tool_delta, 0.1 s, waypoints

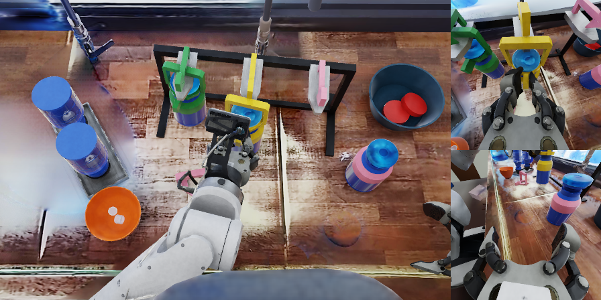R 361 805 164, -92 18 35, 36 1 93, 114. L 29 734 338, 24 39 89, 97 0 -26, 10. Camera 893, 0 92 38, 100 0 0

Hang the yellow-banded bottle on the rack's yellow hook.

R500500500499500500501 L501499508500500500490
